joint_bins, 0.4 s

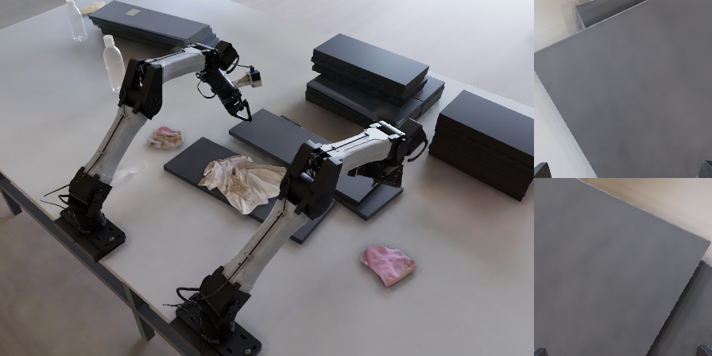R joints -9 146 135 -59 -28 -33, 572 -245 83, 37 42 -83, 50 -84 -20, 92. L joints 6 146 134 -58 26 30, 575 218 81, 36 -40 -84, -52 -84 18, 95. Camera -326 -648 937, 56 48 -67, 65 -76 0

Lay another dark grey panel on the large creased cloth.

129 132 132 126 131 129 248 127 130 129 128 125 127 255
